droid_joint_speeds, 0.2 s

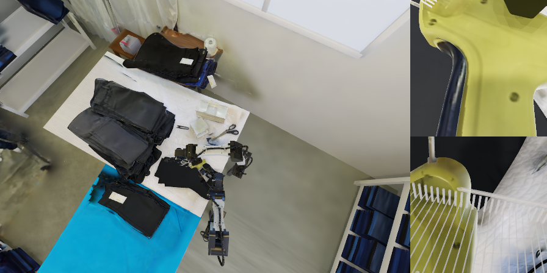R joints 25 106 95 -84 1 -22, 296 -93 148, -7 -5 -100, 73 -68 -2, 39. L joints -67 76 35 -7 -33 -33, 214 -32 107, 73 -30 -62, -37 -93 2, 58. Camera 148 72 1364, 13 -26 -96, -89 -45 0

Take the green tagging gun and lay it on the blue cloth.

[-0.83, -0.57, -0.86, 0.22, 0.07, -1.19, 0.59, 0.52, -0.63, -0.38, -0.31, 0.11, 0.12, 0.81]
